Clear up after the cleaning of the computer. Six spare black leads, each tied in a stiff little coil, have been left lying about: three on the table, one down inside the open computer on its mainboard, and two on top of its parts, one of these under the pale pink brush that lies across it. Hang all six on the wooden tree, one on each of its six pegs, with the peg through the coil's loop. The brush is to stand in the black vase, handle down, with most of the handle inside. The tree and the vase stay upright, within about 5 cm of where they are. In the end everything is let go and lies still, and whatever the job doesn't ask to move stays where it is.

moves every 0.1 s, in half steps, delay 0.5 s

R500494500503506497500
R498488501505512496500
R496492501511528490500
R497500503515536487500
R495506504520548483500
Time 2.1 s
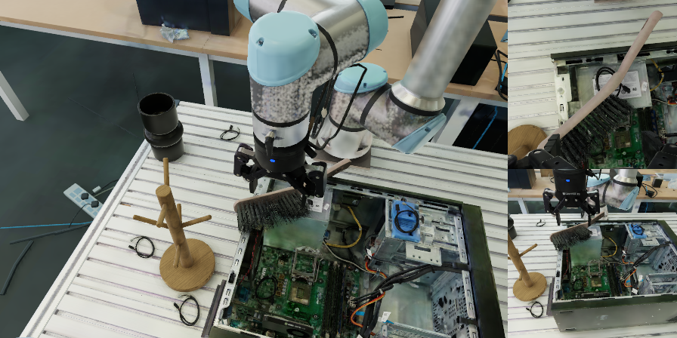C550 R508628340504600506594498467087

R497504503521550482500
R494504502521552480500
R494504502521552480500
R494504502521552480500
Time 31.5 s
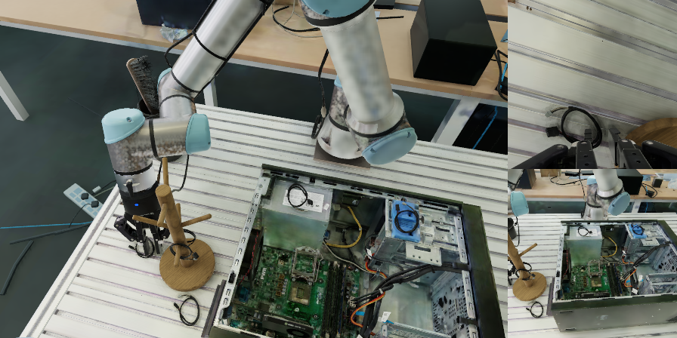C550 R439684343503594465600500509021

R499480503502500499481
R496464508
R487432513506510494500
R480414515509518489500
R469408515514532480498
R466416511517540475498
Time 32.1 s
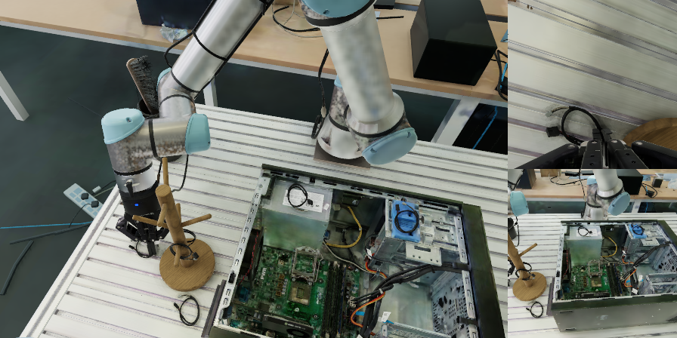C550 R440684343504594466600500510004

R465422503520544470498
R470420498521542470498
R479426488522542471498
R488428483525542473498
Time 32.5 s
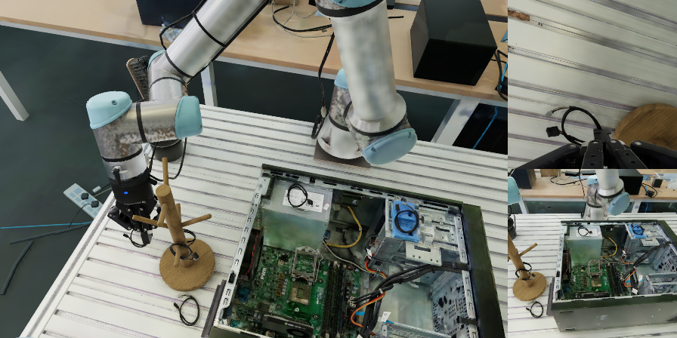C550 R437672345506595469600494502002

R499434473527544474498
R506436466528544476498
R511440458528544478498
R514438455528542478498
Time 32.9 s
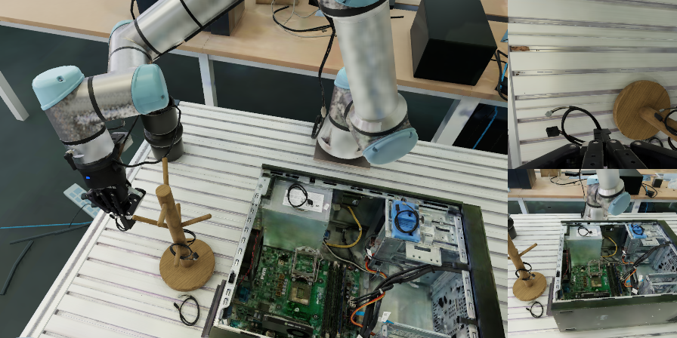C550 R432658345516596478594478474002

R514440453531542479498
R513440456529540480498
R514454461526536483498
R519468468520530485498
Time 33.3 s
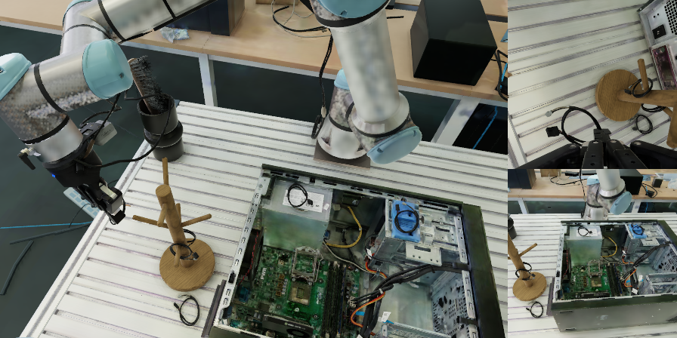C550 R431645340527596488579471446002

R527494478514518491498
R527510487507510496498
R520514496
R506504500
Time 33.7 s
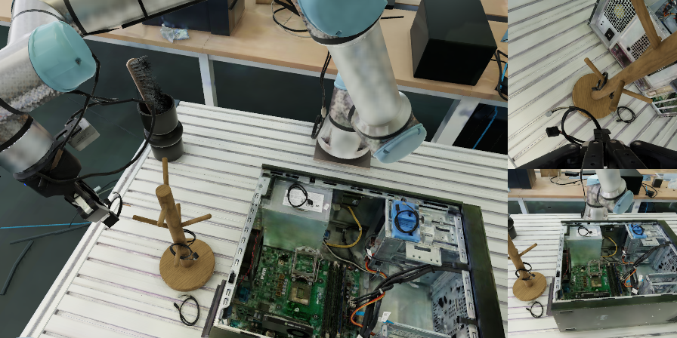C550 R434634332537593497558474423002

hold
hold
hold
hold
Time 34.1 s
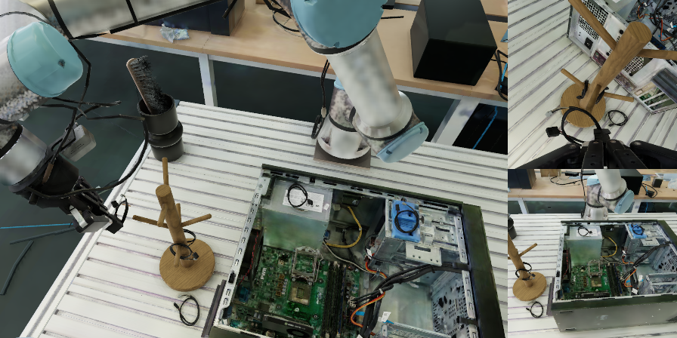C550 R438634328542591500547478415002

R515504499
R529512499
R544522498
R547524497
R544524498
R539520497
R523512499
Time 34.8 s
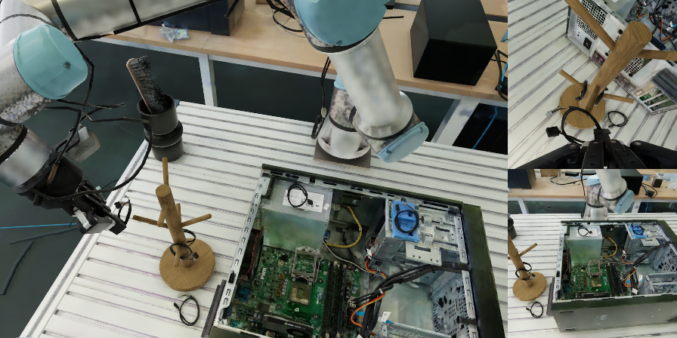C550 R440634328542591499547478414002

R512504498
hold
hold
R502500499500500500514
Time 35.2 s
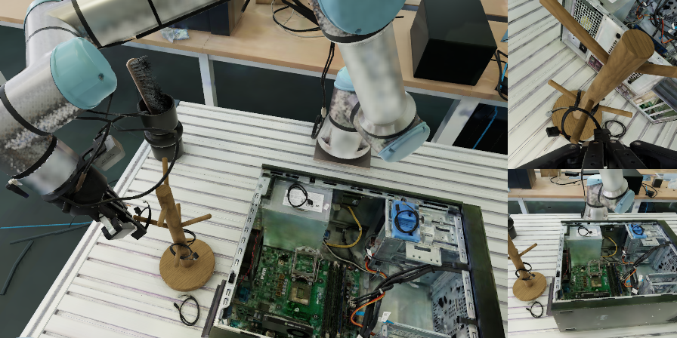C550 R447638328542591499547478414002

R502500499500500500508
R493484498500500500507
R484466497502498499495
R485472486503496497500
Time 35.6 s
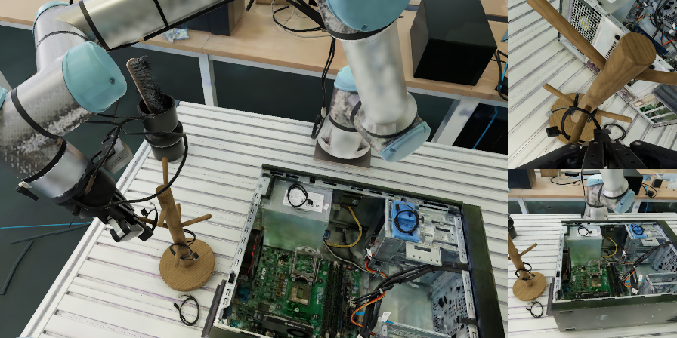C550 R449639328542591499547478414002

R492494477505492496500
R513540458509488495500
R526568445513482496500
R540600430519478494500
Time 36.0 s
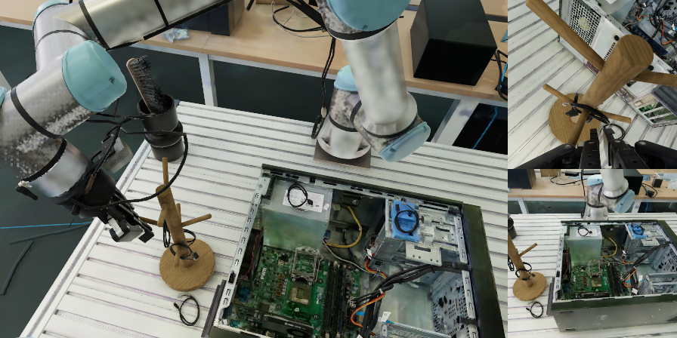C550 R449638328542591499547478414010

R543606422521474493500
R555612425520472497500
R564612432517472501500
R561606450512478504511
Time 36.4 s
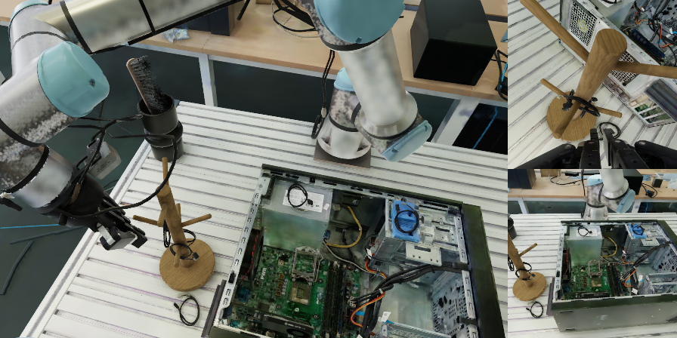C550 R449638323544590505551480416010

R551602464511484502511
R533578485507492502510
R520560496
R508530504
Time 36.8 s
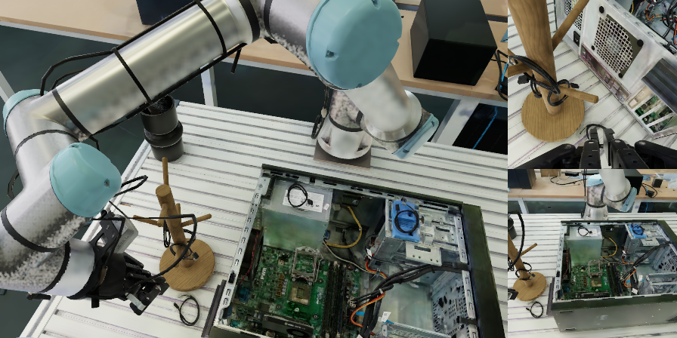C550 R457657309544587523563488424010

R503516503
R501506502
R501504502
R500504500
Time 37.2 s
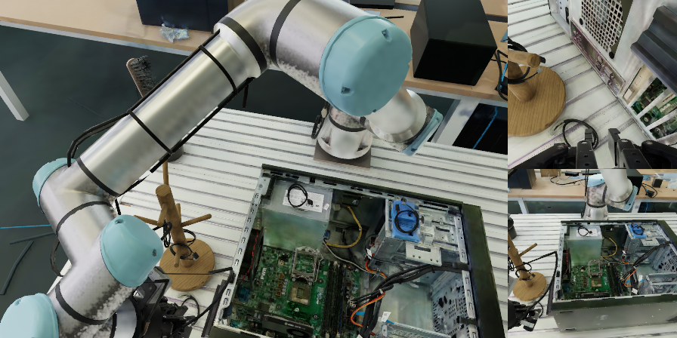C550 R466673303540586532570494429021

hold
hold
hold
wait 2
R503514503
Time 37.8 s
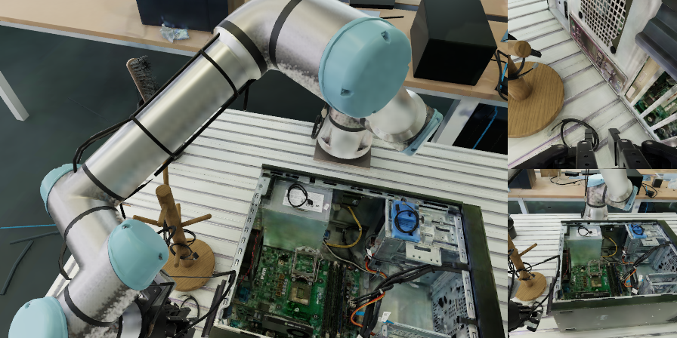C550 R466675303540586532571494429021

R504528507500498500500
R508538510
R507538508500496500500
R506528506
R505520503
R503508501
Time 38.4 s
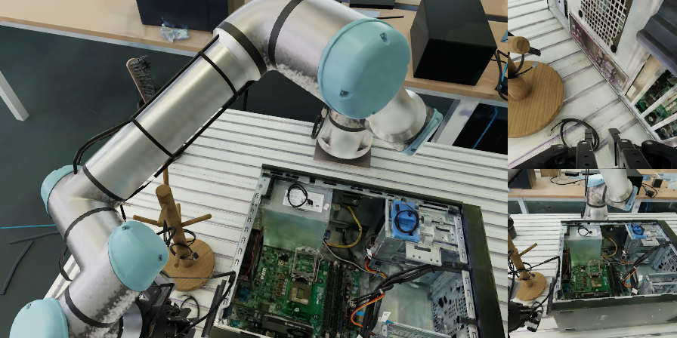C550 R467677304540586532571494429021

R502504499
R500502500
hold
R500500500500500500480
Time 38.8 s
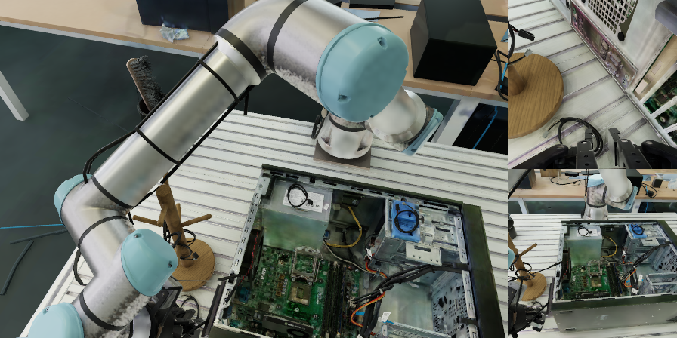C550 R468683305539586533572494431021

R500500500500500500480
R495480497501500502481
R491460492499500503494
R484418478499504509495
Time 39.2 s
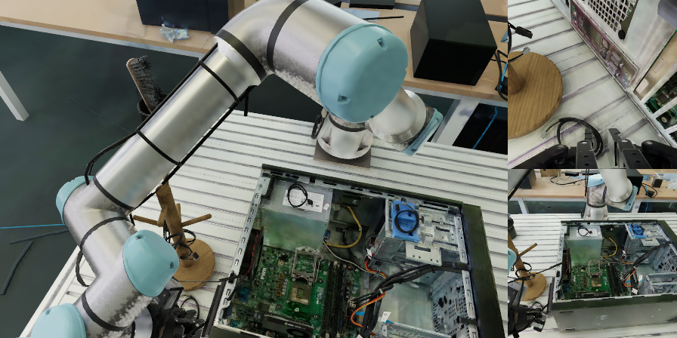C550 R468683305539586533572494431021

R480390467499508515500
R480368460498516526500
R485364461498518532497
R500362475498520537497
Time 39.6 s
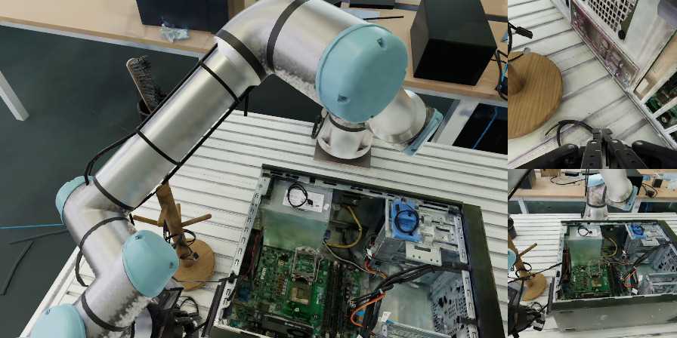C550 R468682305539586533572494431005

R510362486498520539497
R533374516498522543497
R547386533496522546497
R564414565492522545497
